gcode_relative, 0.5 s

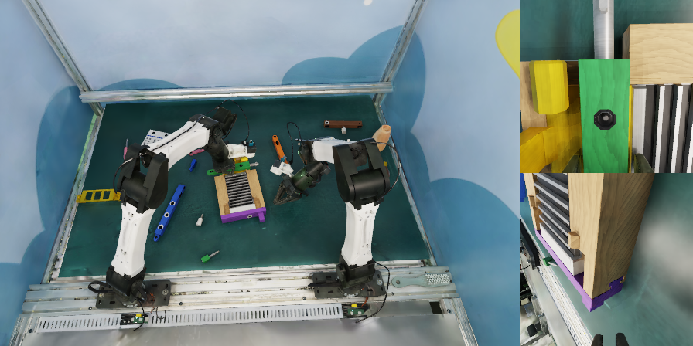R 259 -121 52, -34 70 -62, 24 -58 -78, 7. L 394 34 53, 4 -25 -97, -98 -17 0, 34. Camera -196 -40 946, 54 -3 -84, -5 -100 0

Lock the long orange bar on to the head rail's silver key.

T1 G91 G1 X89.3 Y-25.8 Z19.2 A-26.8 B-9.2 C-1.1 S36.1
T2 G91 G1 X0.1 Y8.9 Z21.4 A-0.2 B-0.1 C0.0 S31.2
